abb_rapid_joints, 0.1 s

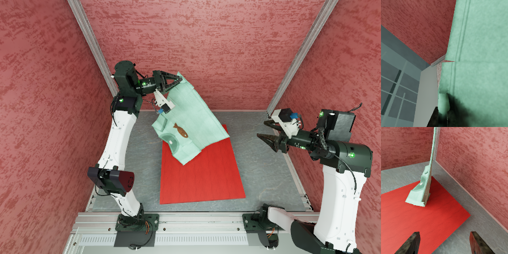R joints -11 65 105 -78 -52 -46, 225 -210 445, 61 68 -40, 78 -58 21, 56. L joints -7 100 121 -11 67 118, 394 100 539, 27 -96 6, 59 12 -80, 11. Camera -118 62 887, 63 -1 -78, -1 -100 1
T_ROB_R: MoveAbsJ [-11.0,65.5,104.7,-78.0,-52.3,-45.8], vmax, fine, tool0;
T_ROB_R: g_MoveTo 55.8;
T_ROB_L: MoveAbsJ [-6.8,99.9,120.6,-10.8,67.0,117.9], vmax, fine, tool0;
T_ROB_L: g_MoveTo 11.4;

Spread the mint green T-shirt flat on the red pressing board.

T_ROB_R: MoveAbsJ [-11.1,66.0,105.2,-81.7,-54.8,-47.2], vmax, fine, tool0;
T_ROB_R: g_MoveTo 57.0;
T_ROB_L: MoveAbsJ [-6.3,98.9,122.6,-7.4,67.1,118.7], vmax, fine, tool0;
T_ROB_L: g_MoveTo 0.0;
